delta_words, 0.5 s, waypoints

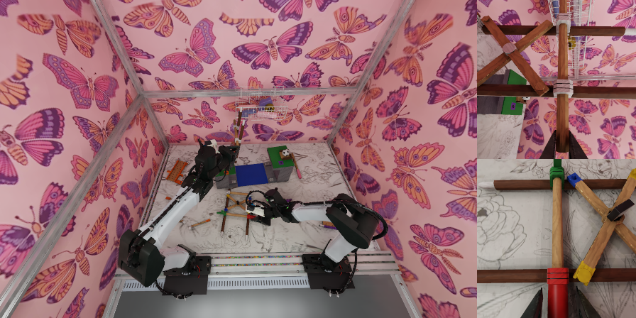R 65 863 329, -70 71 10, 13 -1 99, 31. L -11 531 496, 61 11 79, 15 -99 2, 11. Camera 886, -1 77 64, 100 1 0

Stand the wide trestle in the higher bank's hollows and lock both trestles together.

R left 2 up 18 away 3 tipnear 1 close 31 L down 1 tipaway 0 close 11
